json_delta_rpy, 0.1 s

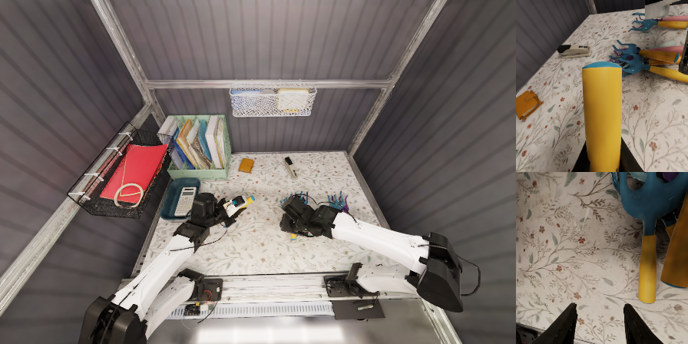R 210 -65 107, 30 28 -91, -14 -93 -33, 43. L 273 123 169, 54 -72 -44, -84 -46 -28, 20. Camera -50 59 796, 63 -1 -78, -2 -100 -1

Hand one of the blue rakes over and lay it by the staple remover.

{"right": {"position": {"x": -1.5, "y": -2.1, "z": -6.4}, "rotation": {"roll": -2.2, "pitch": 0.1, "yaw": 0.7}, "grip": 0.45}, "left": {"position": {"x": 2.3, "y": 13.4, "z": -8.4}, "rotation": {"roll": 0.5, "pitch": 6.8, "yaw": 6.7}, "grip": 0.03}}
